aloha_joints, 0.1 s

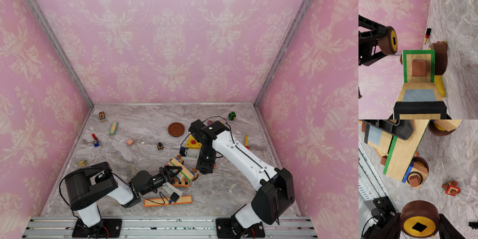R joints 33 88 81 -85 -3 -40, 205 -160 166, -6 3 -100, 96 -28 -7, 51. L joints -57 104 21 78 5 89, 213 -49 110, 47 -88 -9, -7 7 -100, 31. Camera -114 -57 872, 64 1 -77, 0 -100 -1
[-0.997, 1.821, 0.368, 1.366, 0.080, 1.555, 0.34, 0.583, 1.529, 1.410, -1.485, -0.060, -0.701, 0.55]

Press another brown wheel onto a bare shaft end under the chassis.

[-0.997, 1.821, 0.368, 1.366, 0.080, 1.555, 0.22, 0.609, 1.540, 1.440, -1.484, -0.088, -0.694, 0.44]
